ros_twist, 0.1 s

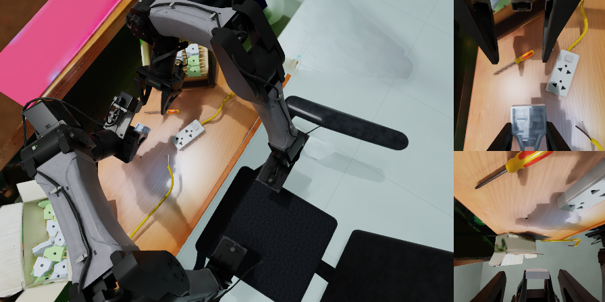R 383 -112 125, -5 75 -66, -100 -6 1, 57. L 368 -23 140, 1 -54 -84, -100 -3 1, 36. Camera 87 -2 698, 11 -17 -98, -86 -52 0

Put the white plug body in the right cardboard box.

right_twist: {linear: {x: -0.019, y: 0.071, z: -0.011}, angular: {x: -0.02, y: -0.01, z: -0.03}}
right_gripper: {position: 0.059}
left_twist: {linear: {x: 0.000, y: 0.000, z: 0.000}, angular: {x: 0.00, y: 0.00, z: 0.00}}
left_gripper: {position: 0.033}
